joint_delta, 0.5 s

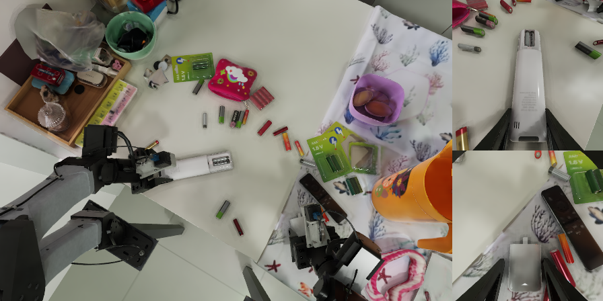R joints -4 73 21 -14 -25 -40, 242 -175 14, 41 39 -82, 67 -74 -2, 60. L joints 26 72 15 -21 45 70, 200 199 13, 46 -56 -69, -76 -65 2, 48. Camera 155 -8 758, 22 13 -97, 49 -87 0

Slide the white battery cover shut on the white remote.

R501500500502503500441 L500500500500500500456
